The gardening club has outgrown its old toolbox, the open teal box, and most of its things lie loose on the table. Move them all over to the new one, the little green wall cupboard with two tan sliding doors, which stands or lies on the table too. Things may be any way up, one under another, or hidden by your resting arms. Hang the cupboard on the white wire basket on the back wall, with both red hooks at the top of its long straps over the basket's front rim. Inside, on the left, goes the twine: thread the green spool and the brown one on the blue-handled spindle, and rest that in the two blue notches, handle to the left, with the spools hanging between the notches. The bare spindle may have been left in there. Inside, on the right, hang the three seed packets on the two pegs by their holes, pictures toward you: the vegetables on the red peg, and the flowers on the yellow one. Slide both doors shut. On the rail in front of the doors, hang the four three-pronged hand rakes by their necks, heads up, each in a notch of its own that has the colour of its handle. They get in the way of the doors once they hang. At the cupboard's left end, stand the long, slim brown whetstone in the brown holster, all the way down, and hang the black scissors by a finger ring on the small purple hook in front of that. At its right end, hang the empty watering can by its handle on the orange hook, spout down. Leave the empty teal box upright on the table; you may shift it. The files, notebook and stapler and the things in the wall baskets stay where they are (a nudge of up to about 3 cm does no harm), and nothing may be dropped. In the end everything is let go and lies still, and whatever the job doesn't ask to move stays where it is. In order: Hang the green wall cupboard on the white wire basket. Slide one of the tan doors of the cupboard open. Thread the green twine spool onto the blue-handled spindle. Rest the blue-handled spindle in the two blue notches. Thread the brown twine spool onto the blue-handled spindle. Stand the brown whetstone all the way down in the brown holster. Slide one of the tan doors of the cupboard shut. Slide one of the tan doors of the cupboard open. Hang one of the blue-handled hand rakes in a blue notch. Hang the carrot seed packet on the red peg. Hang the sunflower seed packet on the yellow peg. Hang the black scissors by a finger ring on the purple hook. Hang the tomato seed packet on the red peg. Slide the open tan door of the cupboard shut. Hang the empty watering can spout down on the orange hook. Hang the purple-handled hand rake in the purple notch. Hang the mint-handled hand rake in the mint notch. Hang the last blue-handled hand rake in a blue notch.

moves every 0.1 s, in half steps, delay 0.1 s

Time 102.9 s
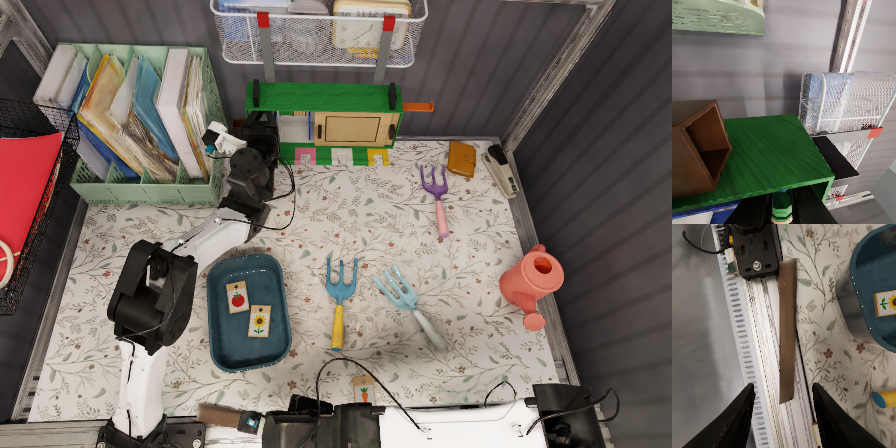C562 R487699252458590504517504599056 L469654405498482598500402482016

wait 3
L500506500
L503510499500502500490
L503512497496502500490
L505514498491502501490
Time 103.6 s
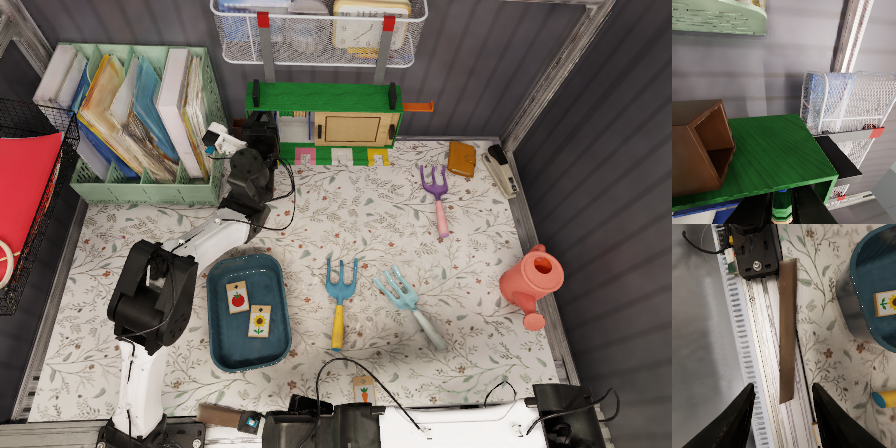C562 R487699252458590504517504599056 L468655405498483598500402483016

L507510499489502500490
L504508500487502499490
L499504502488500497490
L494504504490500498490
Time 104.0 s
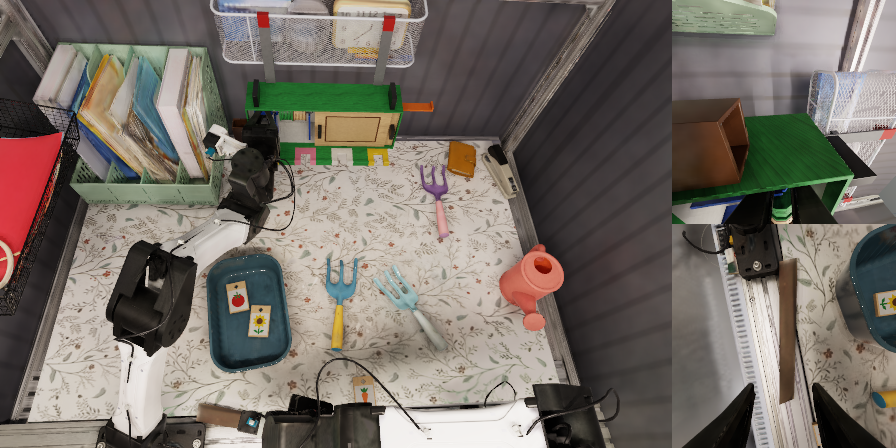C562 R487699252458590504517504599056 L469657405499487599501401487016

L495502507492500499490
L497500507494500500490
L500494506494500498490
L500492506
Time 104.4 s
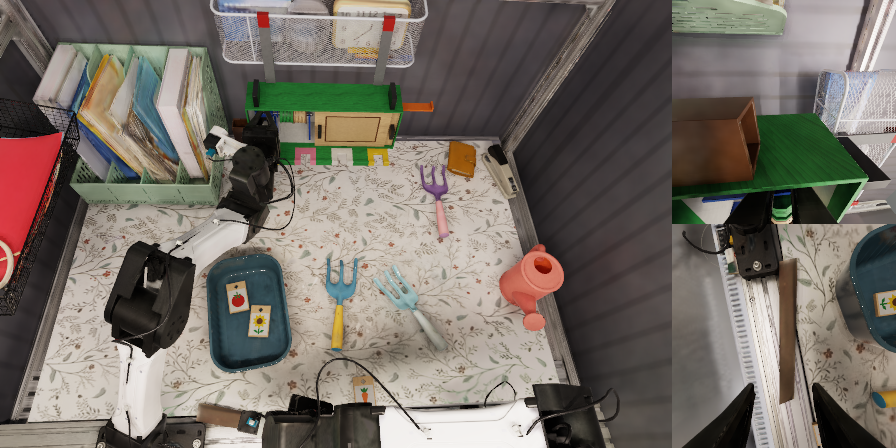C562 R487699252458590504517504599056 L469659405499491600501400491016

L502494505492500499490
L506496502490500498490
L506502502489500500490
L504504502489500500490
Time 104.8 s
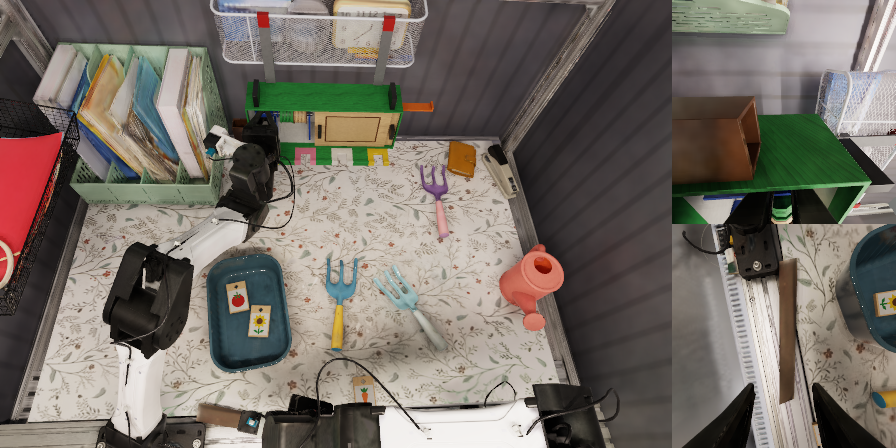C562 R487699252458590504517504599056 L469659405499494600500400494016

L501504503492500499490
L501504503494500500490
L502504505
L502502505
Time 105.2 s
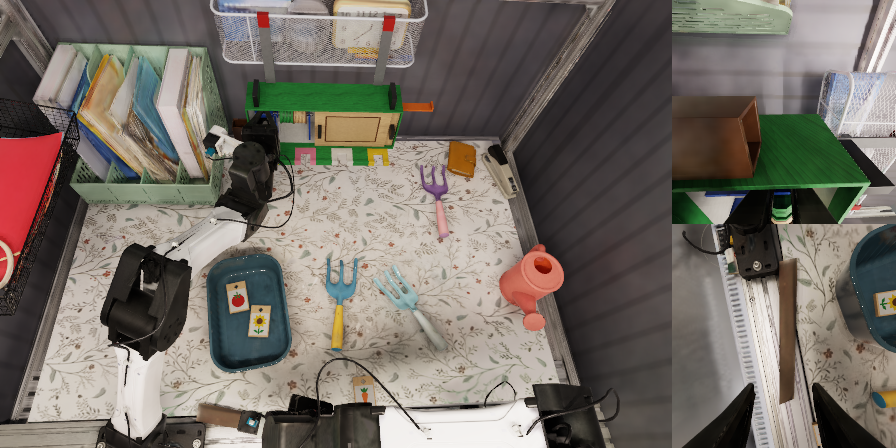C562 R487699252458590504517504599056 L469659405499496600499400496016

L502502505
L500502504
L500502504
L501504503
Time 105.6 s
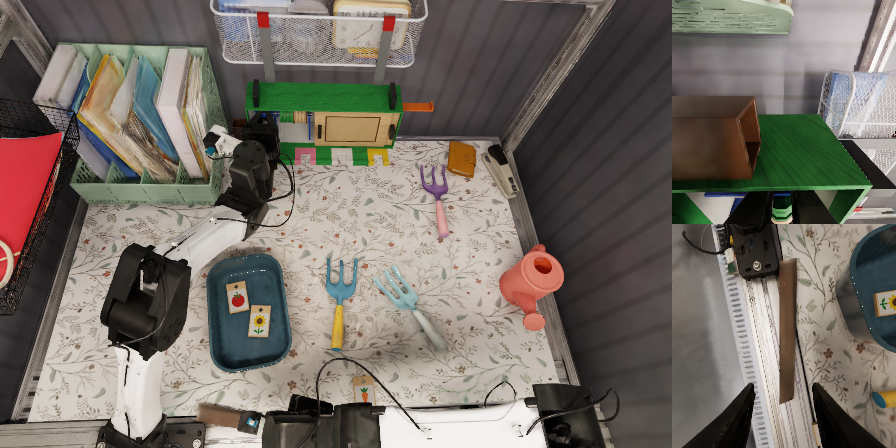C562 R487699252458590504517504599056 L469659405499497600500400497016

hold
hold
hold
L500502500500500500528
L500502500500500500528
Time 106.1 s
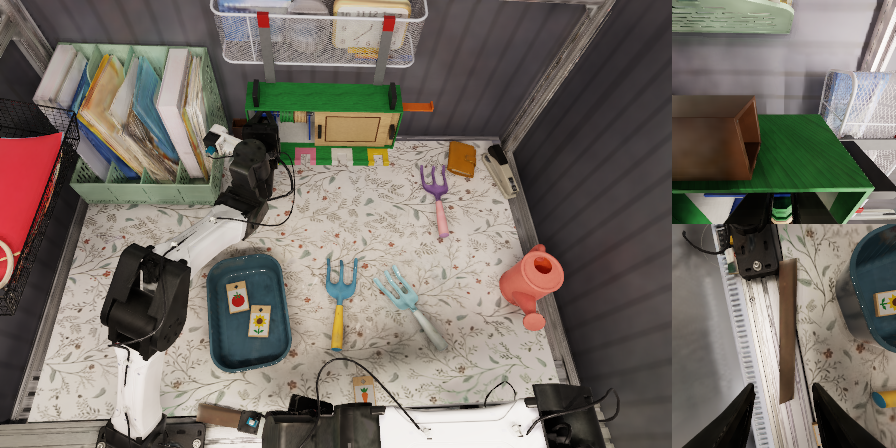C562 R487699252458590504517504599056 L469659405499498600500400498018

L500502500500500500522
hold
L501500492
L500498485
L499498467
L499500450
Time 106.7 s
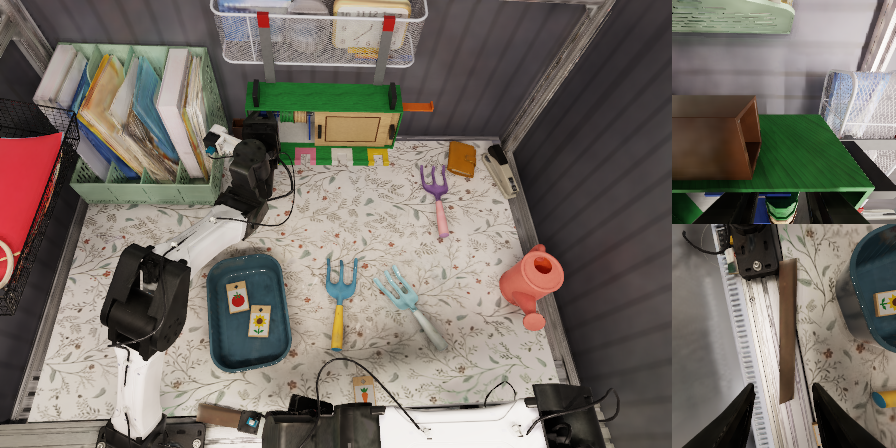C562 R487699252458590504517504599056 L469660405499499600500400499042

L503496436
L504488432
L502486432
L498486432505498498500
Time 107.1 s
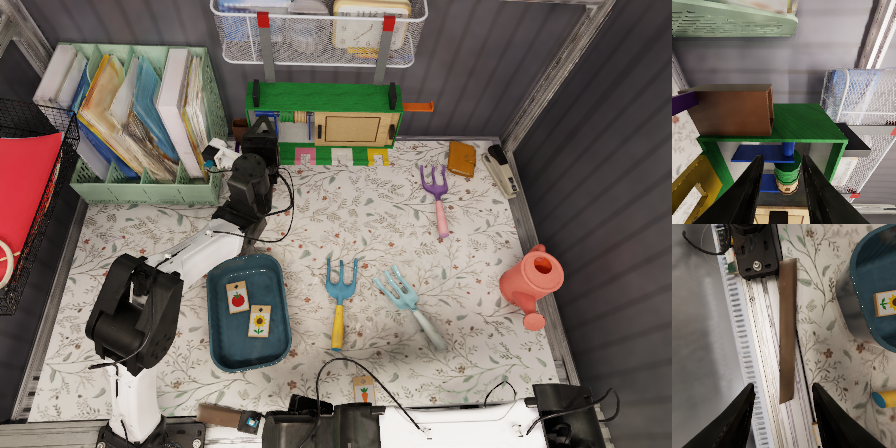C562 R487699252458590504517504599056 L469661396500501600500400501042

L505486446505498515500
L512486462505496530500
L520486474505496545500
L521496476501496555500
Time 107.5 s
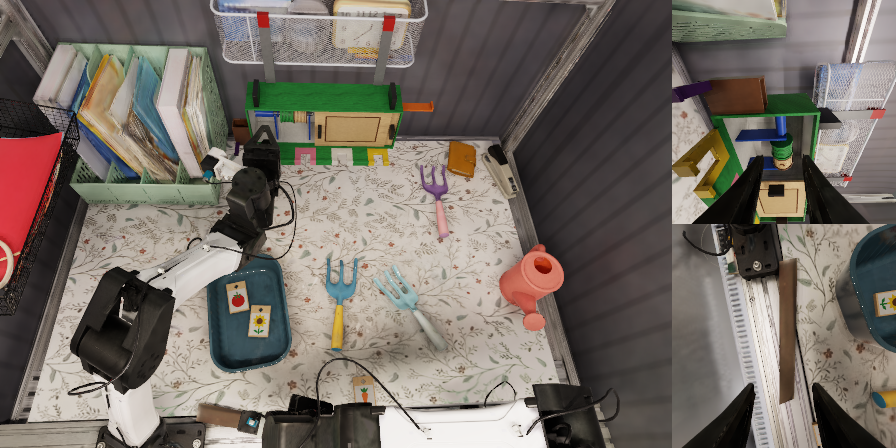C562 R487699252458590504517504599056 L471658388500500600507400500042

L521496476501496559500
L521494476501496561500
L521492476501496561500
L521492476500496563500
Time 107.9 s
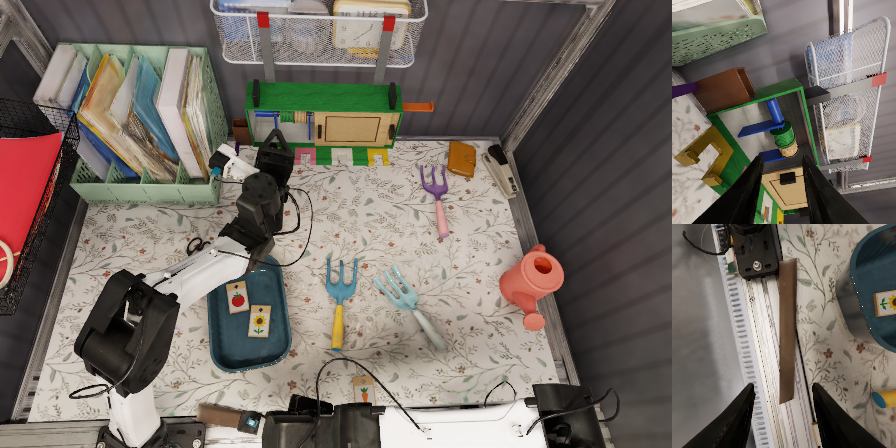C562 R487699252458590504517504599056 L476658385500499600532405500042

L519492475500496563500
L521494476499496565500
L520494478499496565500
L520494478499496565500
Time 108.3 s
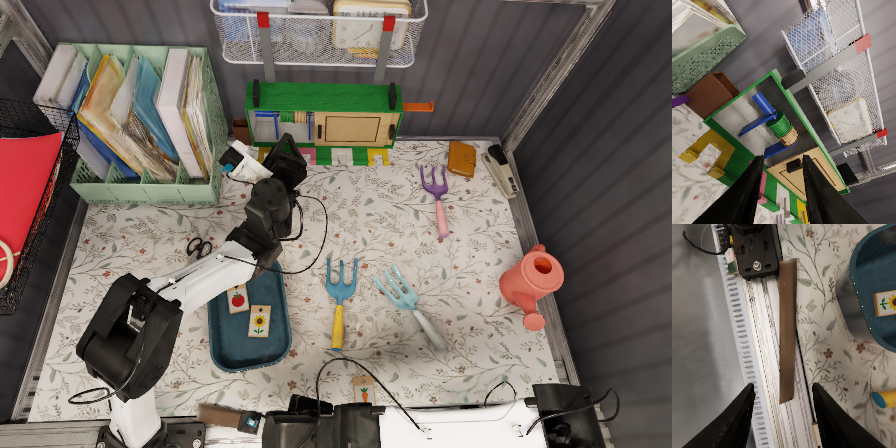C562 R487699252458590504517504599056 L479657383500499600554416499042

R493528506500500494500 L520494478499496565500
R485558509501500487500 L522492479500496563500
R485554509503500488500 L513492484500496548500
R484556508503498488500 L514490486500496548500
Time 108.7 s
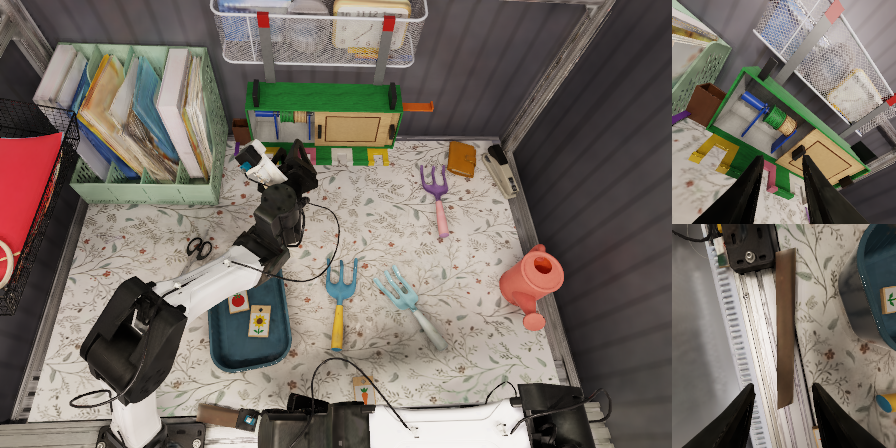C562 R487704253462593504518503598056 L484657380500499600578437500042

R477550508501498492500 L514488486501496550500
R475552507501498492500 L525492491500496556500
R474548506501498492500 L534500497499498560500
R471530503502496496500 L540516512499498560500
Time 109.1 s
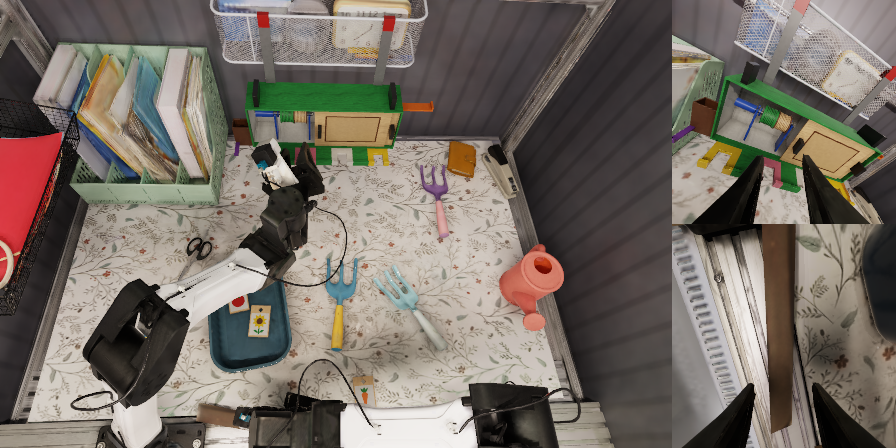C562 R486715254472596505518501598056 L487654378499498600590456500042

R467516501502496501500 L541538526495496559500
R469508502 L537560531493496553500
R476506501501498503500 L533570529492498546500
R478504502 L529562523493498538500
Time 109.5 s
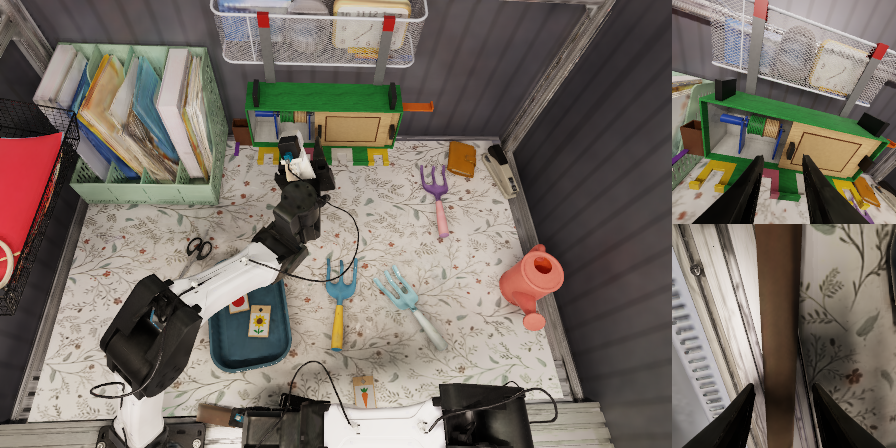C562 R484720254475597505518500598056 L492653381499496600597477500042

R480502502502498501500 L526550522494498530500
R480500502 L525544517494498526500
R482498501 L522544516494500524500
R484498502502498501500 L522548516493500523500
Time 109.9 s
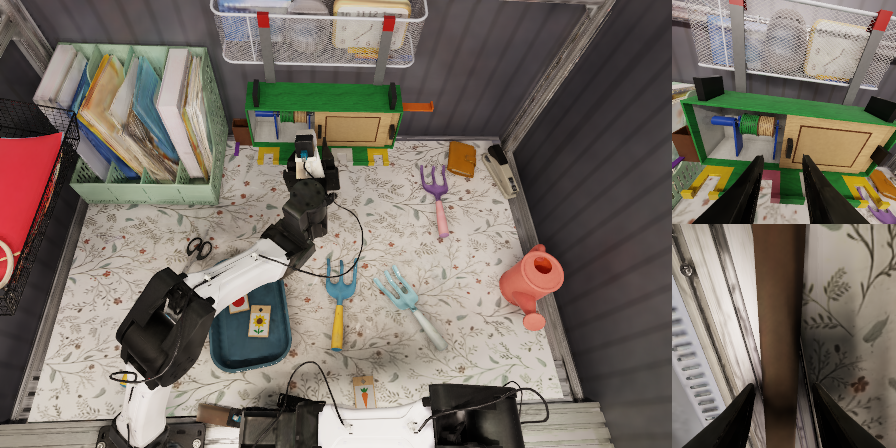C562 R483722254475597505518500598056 L495656384498496600599488501042

R484500502 L522552516493500521500
R484500502 L522554516493500521500
R488502502 L519552512492500518500
R490502502 L515546506494500515500
